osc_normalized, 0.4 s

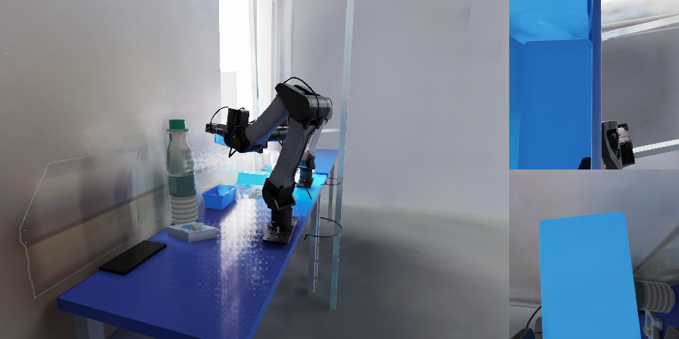R 221 -24 256, 76 65 -1, 7 -11 -99, 92. L 223 42 291, 21 -97 12, -16 9 98, 3. Camera -152 1117 350, 27 -94 -19, -96 -28 0

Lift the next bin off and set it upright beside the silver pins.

[0.023, -0.035, 0.107, -0.309, 0.143, -0.163, -1.00, 0.037, 0.062, -0.044, 0.052, -0.064, -0.022, 1.00]
